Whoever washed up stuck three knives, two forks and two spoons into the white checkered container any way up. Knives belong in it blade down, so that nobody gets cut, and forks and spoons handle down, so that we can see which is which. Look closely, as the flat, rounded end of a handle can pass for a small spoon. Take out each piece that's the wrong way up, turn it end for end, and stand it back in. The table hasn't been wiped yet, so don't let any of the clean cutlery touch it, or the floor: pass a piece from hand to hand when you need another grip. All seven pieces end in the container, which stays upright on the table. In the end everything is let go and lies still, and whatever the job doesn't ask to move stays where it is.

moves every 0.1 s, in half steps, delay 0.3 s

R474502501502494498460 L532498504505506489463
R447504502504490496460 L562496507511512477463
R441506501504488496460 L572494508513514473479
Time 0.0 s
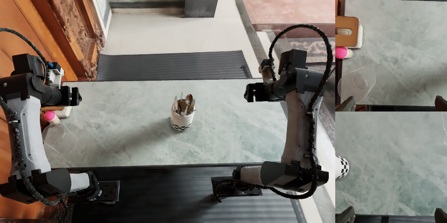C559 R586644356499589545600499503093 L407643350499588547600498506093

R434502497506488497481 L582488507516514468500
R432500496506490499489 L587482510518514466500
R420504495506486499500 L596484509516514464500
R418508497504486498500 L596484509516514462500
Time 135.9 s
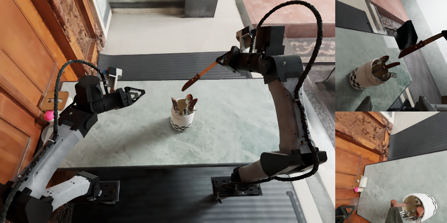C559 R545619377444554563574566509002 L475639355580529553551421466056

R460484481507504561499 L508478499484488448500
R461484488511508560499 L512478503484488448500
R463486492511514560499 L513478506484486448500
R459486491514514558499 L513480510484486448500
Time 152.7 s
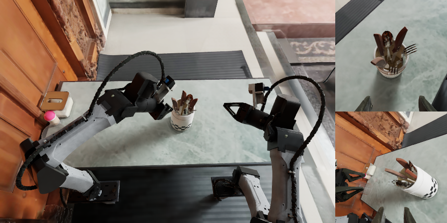C559 R553642344433535566564571528024 L500651349557570543562498422056

L474510481497494508500
L483504488500496504500
L493498495500498502500
L492500499
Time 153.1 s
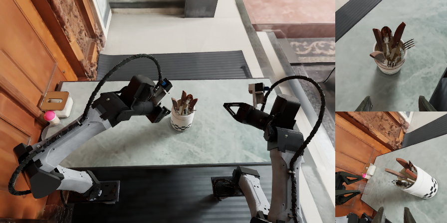C559 R553642344433535566564571528024 L498651346557570543562498422056

L492500499
L492500499
L494500497
L494500497
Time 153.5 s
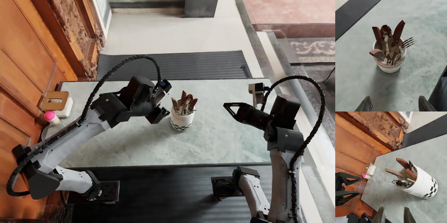C559 R553642344433535566564571528024 L498651346556571543562498422056

L492500499
L492500499
L492500499
L494500497
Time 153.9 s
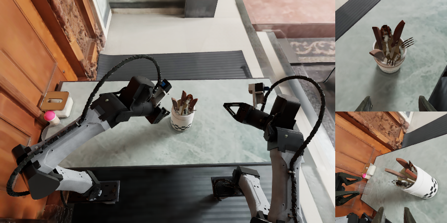C559 R553642344433535566564571528024 L498651346556571543562498422056

L492500497
L492500499
L492500499
L492500499
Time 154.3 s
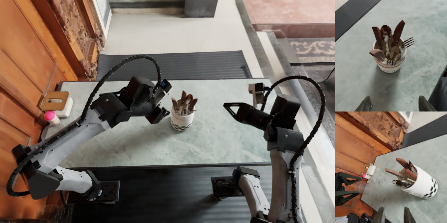C559 R553642344433535566564571528024 L498651346556571543562498422056

L494500497
L492500497
L492500497
